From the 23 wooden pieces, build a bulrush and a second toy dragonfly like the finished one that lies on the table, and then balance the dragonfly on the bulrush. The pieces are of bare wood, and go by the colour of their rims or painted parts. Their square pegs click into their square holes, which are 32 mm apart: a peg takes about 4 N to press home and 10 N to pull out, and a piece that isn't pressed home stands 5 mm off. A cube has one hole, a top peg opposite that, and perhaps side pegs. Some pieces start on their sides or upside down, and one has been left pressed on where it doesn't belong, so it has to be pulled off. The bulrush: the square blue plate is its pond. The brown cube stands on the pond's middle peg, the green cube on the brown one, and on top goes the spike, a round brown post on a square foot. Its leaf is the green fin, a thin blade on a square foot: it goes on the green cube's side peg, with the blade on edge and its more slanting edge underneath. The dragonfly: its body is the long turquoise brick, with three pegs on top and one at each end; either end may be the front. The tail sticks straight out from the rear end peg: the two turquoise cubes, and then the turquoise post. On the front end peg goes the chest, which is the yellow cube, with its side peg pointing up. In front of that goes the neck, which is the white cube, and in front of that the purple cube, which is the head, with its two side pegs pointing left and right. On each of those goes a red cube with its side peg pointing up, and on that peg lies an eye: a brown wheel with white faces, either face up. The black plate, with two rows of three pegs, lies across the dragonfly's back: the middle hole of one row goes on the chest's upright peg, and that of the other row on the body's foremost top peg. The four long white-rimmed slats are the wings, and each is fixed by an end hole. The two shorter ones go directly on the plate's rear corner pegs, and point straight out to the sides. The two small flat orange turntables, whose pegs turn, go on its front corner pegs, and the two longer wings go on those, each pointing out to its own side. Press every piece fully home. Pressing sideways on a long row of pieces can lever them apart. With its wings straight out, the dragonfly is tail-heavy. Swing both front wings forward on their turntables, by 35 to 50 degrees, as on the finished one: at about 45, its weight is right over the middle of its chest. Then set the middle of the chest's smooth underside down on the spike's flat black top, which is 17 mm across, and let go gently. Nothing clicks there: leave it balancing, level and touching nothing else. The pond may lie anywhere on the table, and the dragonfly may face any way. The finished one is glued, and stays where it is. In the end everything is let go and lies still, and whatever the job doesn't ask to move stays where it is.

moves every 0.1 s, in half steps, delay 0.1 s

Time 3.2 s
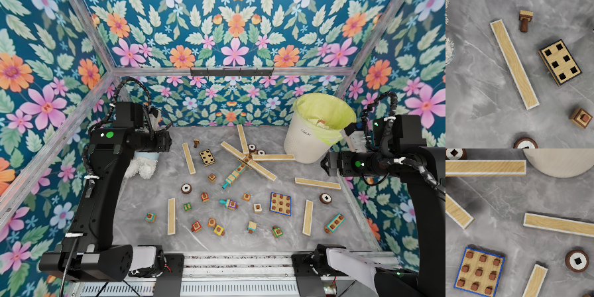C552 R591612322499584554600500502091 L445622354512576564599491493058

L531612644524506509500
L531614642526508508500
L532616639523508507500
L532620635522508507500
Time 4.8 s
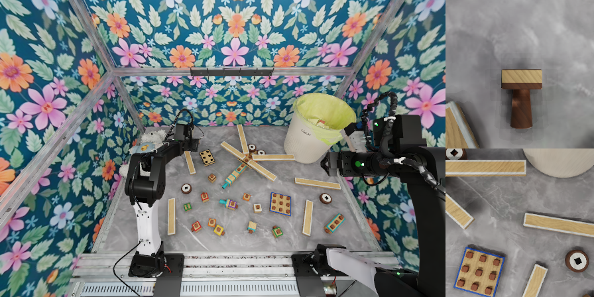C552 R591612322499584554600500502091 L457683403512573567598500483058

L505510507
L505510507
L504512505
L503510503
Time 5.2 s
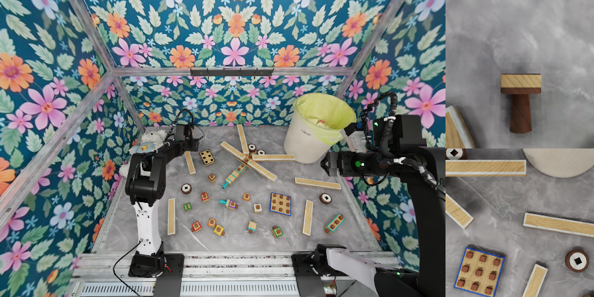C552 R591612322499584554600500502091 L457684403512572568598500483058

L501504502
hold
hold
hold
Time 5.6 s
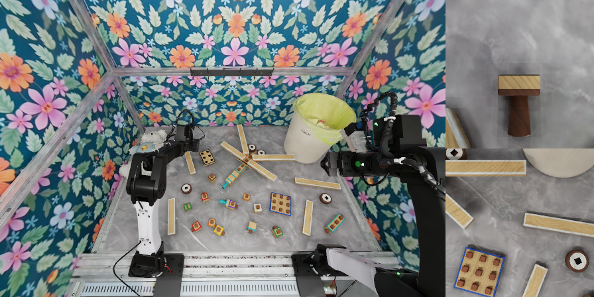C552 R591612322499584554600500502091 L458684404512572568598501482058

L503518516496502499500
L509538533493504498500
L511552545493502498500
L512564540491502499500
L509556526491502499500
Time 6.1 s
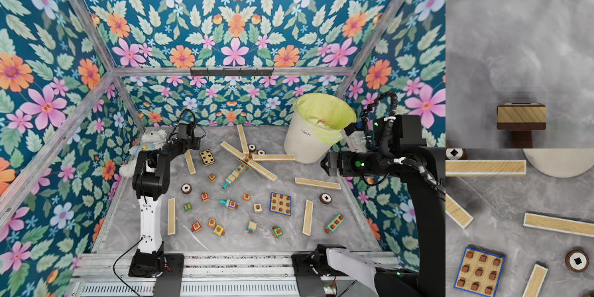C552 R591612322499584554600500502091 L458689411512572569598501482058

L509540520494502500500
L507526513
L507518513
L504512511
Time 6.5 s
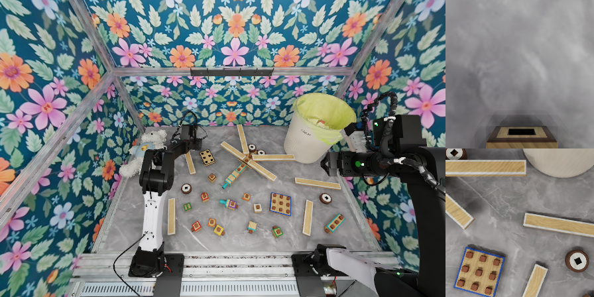C552 R591612322499584554600500502091 L459696415512573567598501482058

L503508509498500501500
L503506501
L503506497
L502506495
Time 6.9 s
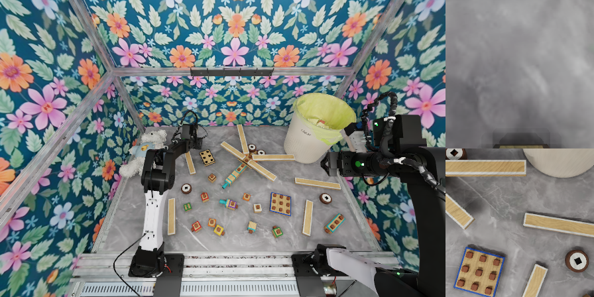C552 R591612322499584554600500502091 L460696417512572568598501482058

L501506496
L501506496
L501506496
L501506496
L501506496
L499504498
hold
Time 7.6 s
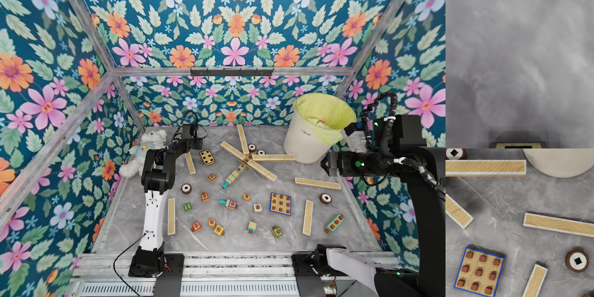C552 R591612322499584554600500502091 L460697416512573567598501482058

hold
hold
hold
L500500500502500499460
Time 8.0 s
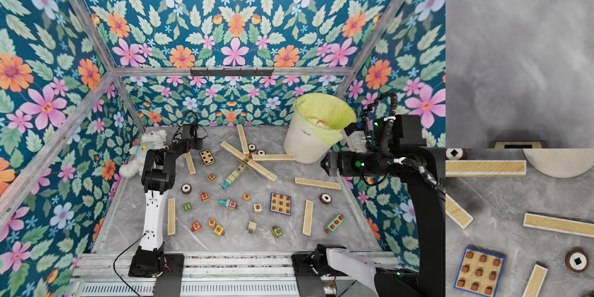C552 R591612322499584554600500502091 L460697416512573567598500482058

L500500500502500499460
L500500500502500499461
L500500500502500499470
L500500500502500499470
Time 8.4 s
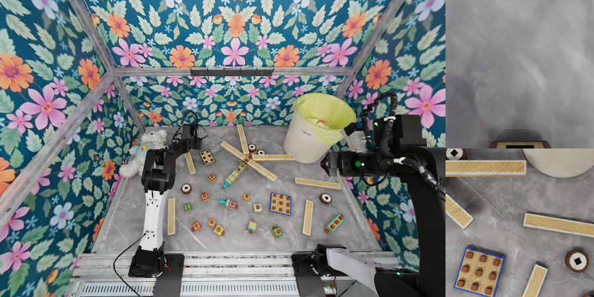C552 R591612322499584554600500502091 L460697416512573567598500482030

L500500500500500500470
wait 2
L501504496
L500506494496500499490
L502488489496504499490
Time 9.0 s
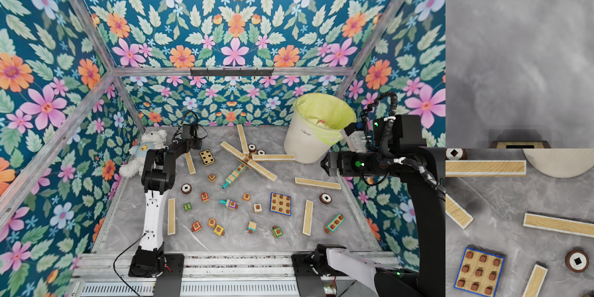C552 R591612322499584554600500502091 L460697416512573567598501482030

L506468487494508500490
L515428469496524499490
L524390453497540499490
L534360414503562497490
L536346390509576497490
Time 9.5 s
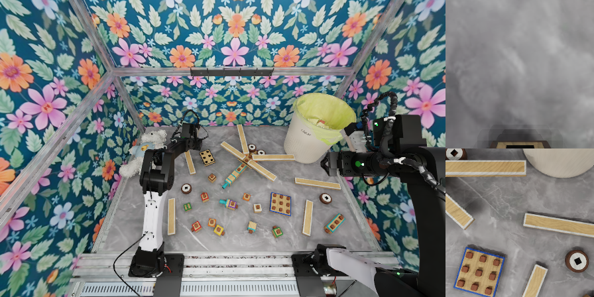C552 R591612322499584554600500502091 L462693412519576563596500472030

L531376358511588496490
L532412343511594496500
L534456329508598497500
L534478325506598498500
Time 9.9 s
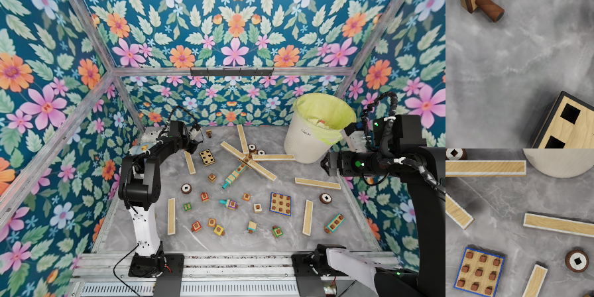C552 R591612322499584554600500502091 L465677392541573554579501438000

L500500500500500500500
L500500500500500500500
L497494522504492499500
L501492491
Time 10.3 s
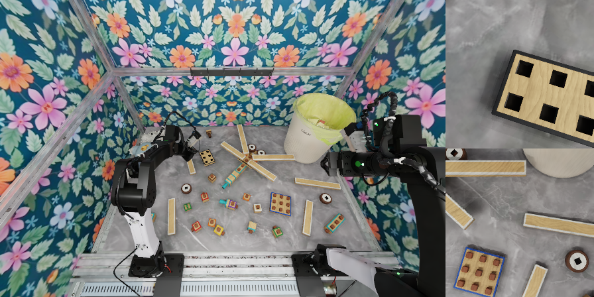C552 R591612322499584554600500502091 L465678384548574547568502427000

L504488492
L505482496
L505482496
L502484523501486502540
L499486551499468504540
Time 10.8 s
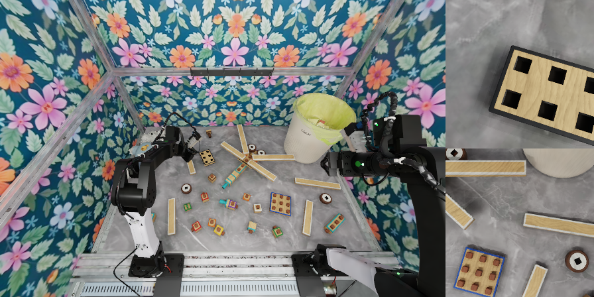C552 R591612322499584554600500502091 L465679383548575546569501427007

L503478601508432506540
L510476636517406505519
L527486651525392493512
L535490655536384483500
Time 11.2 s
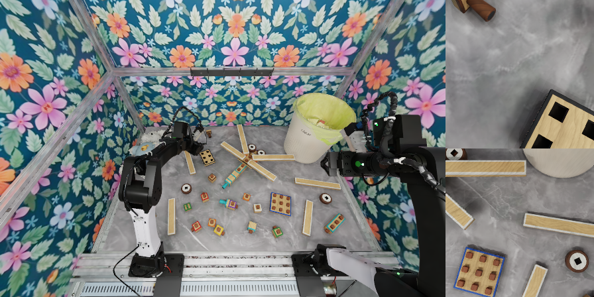C552 R591612322499584554600500502091 L469676396532573560585507447056

L531514637537400479500
L526532618534416477500
L507534593526440483500
L492526579521458486500
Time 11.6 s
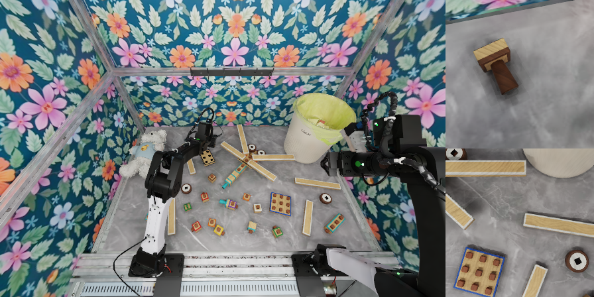C552 R591612322499584554600500502091 L481683414509563577599505484057

L481506560516472490500
L482492546513480493500
L483488531509486497500
L483492523508488497500
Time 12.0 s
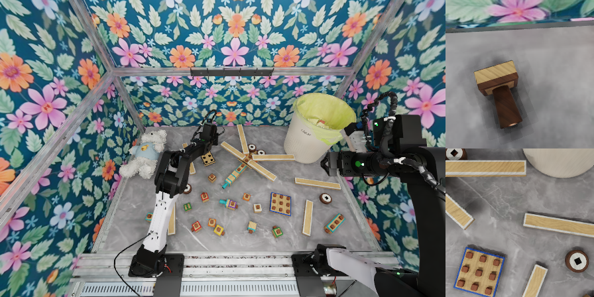C552 R591612322499584554600500502091 L481686421503559581600502495057

L482500515504490499500
L481504513504490499500
L481504513504492501500
L483504512504492501500
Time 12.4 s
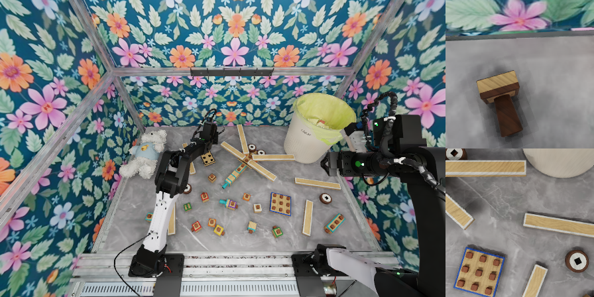C552 R591612322499584554600500502091 L481685422502558582600501497057

L485504512503492501500
L490500508
L498494505
L501494502
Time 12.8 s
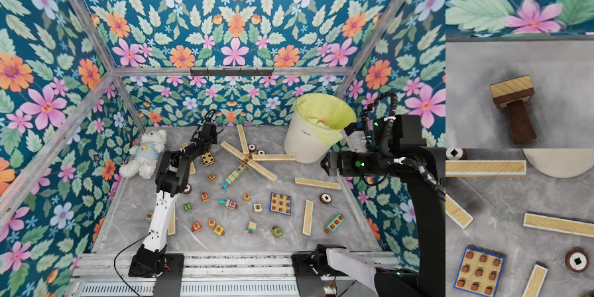C552 R591612322499584554600500502091 L479686423499557582600502500057

L502496499
hold
L503502497
hold
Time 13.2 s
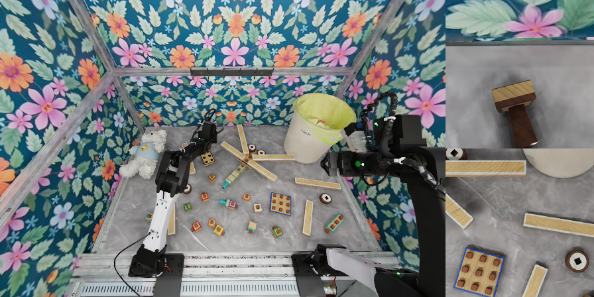C552 R591612322499584554600500502091 L479686424498556583600501501057

L503502497
L503502497
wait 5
L498510511502494499500
L493516523506488500500
L489532540509480501500
L487548549510476503500
L487558549508476504500
L490562544506478504500
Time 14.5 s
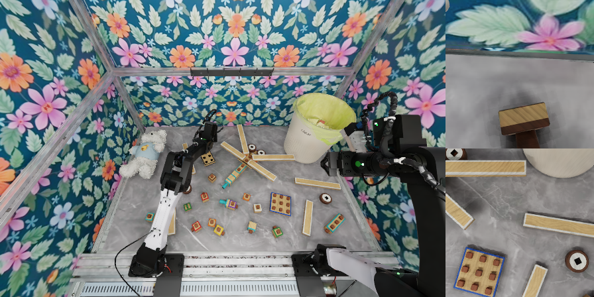C552 R591612322499584554600500502091 L477690430491553584600502510057

L495546535505484502500
L499530532507488502500
L494512525506492500500
L490500520508494499500
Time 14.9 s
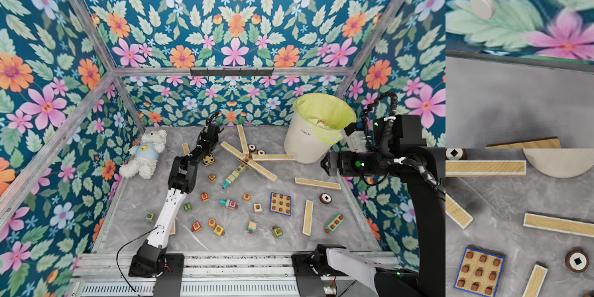C552 R591612322499584554600500502091 L477697436485550585599502516057

L491500512504496499500
L494504506
L497508503
L496512499
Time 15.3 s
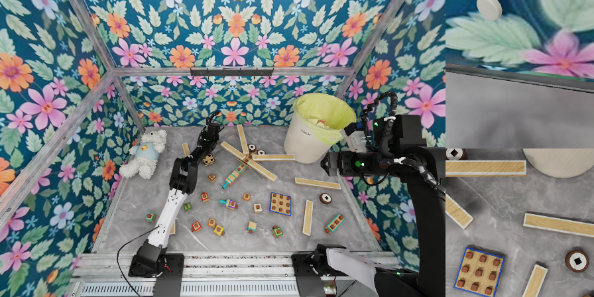C552 R591612322499584554600500502091 L477696439484547587598501518057

L497514499
L497514499
L497512499
L497508499
hold
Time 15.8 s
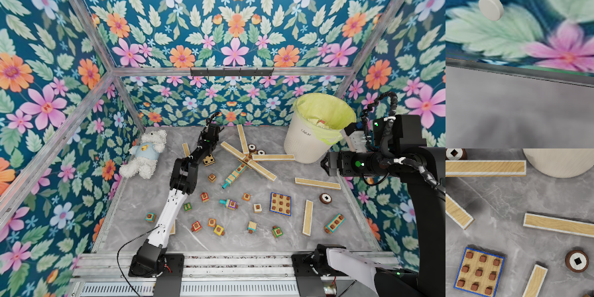C552 R591612322499584554600500502091 L477697439484548586598501518057

hold
hold
L501498502500500500460
L499496503500500500460
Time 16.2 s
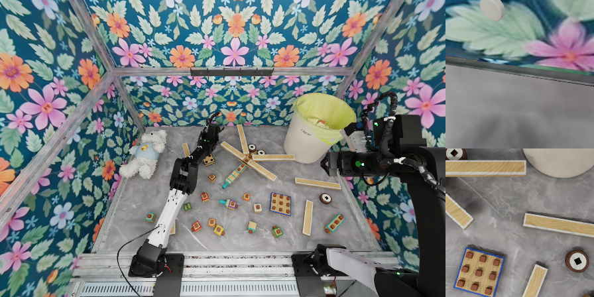C552 R591612322499584554600500502091 L477698439483548586598501518048

L500498500500500500460
L500500500500500500469
L500500500500500500469
L498500501500500500469
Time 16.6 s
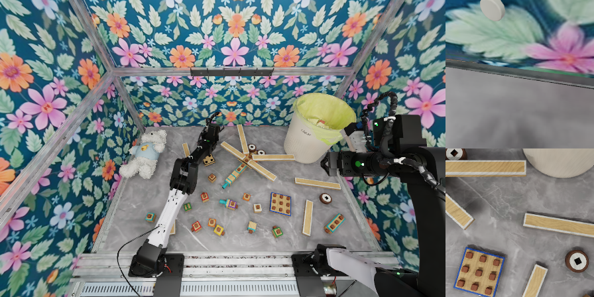C552 R591612322499584554600500502091 L477697439483547587598501518031

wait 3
L500498500
L498480494
L497460486502500499490
L501428460499500496490
L507398434494500494490
L521368408490500489490
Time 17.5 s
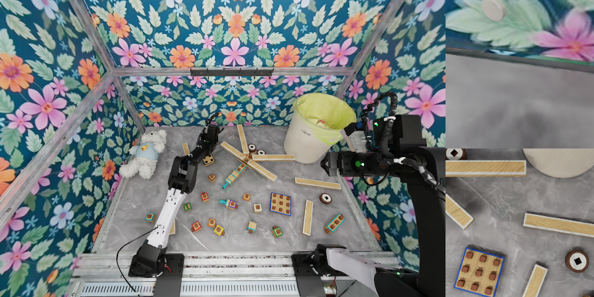C552 R591612322499584554600500502091 L475697434482551584598502519031

L531342396495502485490
L547338380494504483490
L554352369492504484490
L552388357490504484490
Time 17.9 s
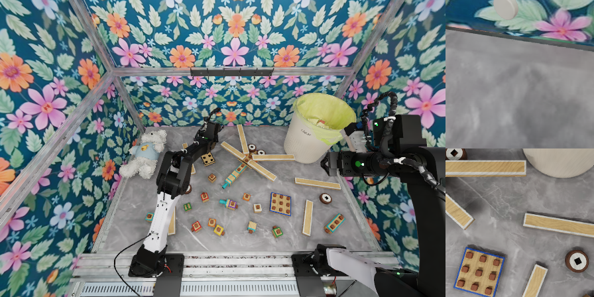C552 R591612322499584554600500502091 L478679418485557581598499519031

L546424346485502486490
L540458336482500491490
L537472334483498493490
L532480332486498496490
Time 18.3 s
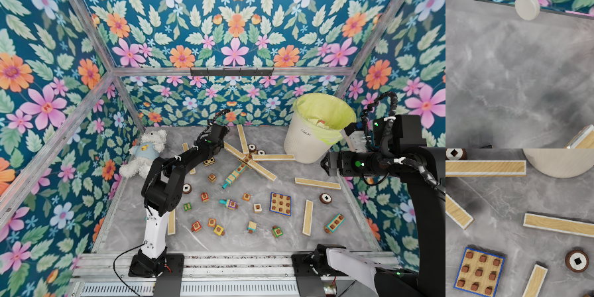C552 R591612322499584554600500502091 L487669394491564577599495516031

L529478333489496500490
L525476335492496503490
L524474337495494504490
L519476337499494504490
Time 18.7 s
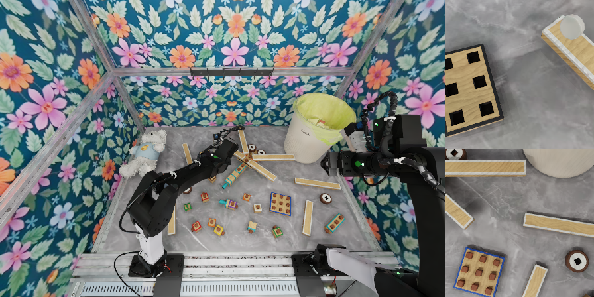C552 R591612322499584554600500502091 L496668368493569572599496514031

L515480338501494504490
L517486342505494502490
L521488347510494499490
L523512352512494498490
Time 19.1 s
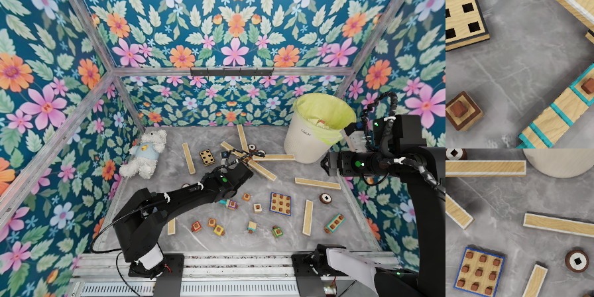C552 R591612322499584554600500502091 L504666342495569572599497510031

L518534358512496498490
L511564369511496500490
L507584381510498503490
L501590400509498507490
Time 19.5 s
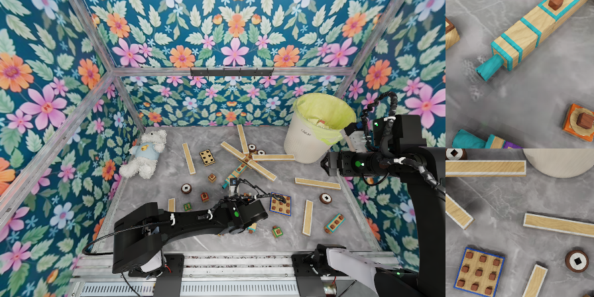C552 R591612322499584554600500502091 L512672320500567574600495505031

L497588414509498507490
L496562440508498506490
L495542455510498503490
L493524475509498501490
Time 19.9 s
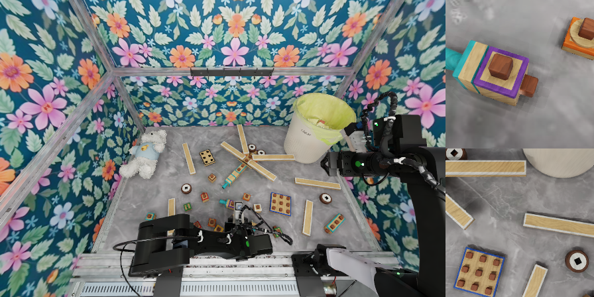C552 R591612322499584554600500502091 L516688302500566575600499501031

L490514484507498502490
L487518492506498504490
L484524497506498506490
L481528500505500509490
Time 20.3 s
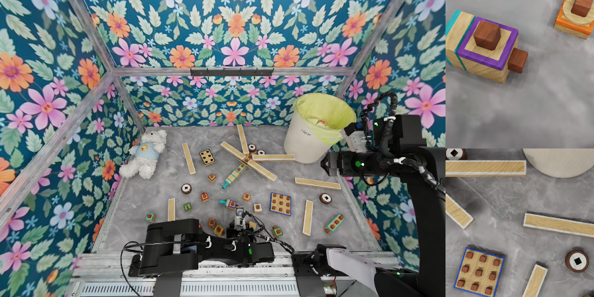C552 R591612322499584554600500502091 L518692300501565576600496502031

L477524502505500509490
L477516502505500509490
L479510501505500509490
L479506501506500511490
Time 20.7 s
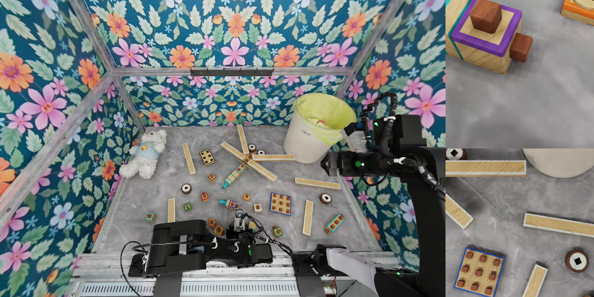C552 R591612322499584554600500502091 L517696299501565576600496502031

L477502502506500511490
L477500502506502511490
L477498502505502509490
L477498500505502509490
